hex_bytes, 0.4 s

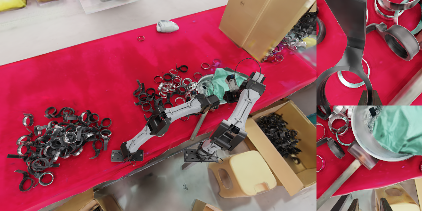R 398 735 457, -10 90 43, 97 0 23, 27. L 220 868 443, -6 91 40, 99 1 13, 7. Camera 978, 0 88 48, 100 0 0

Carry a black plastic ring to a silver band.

7F281080D8008047F6B7977B7E28F08237FC804FFF
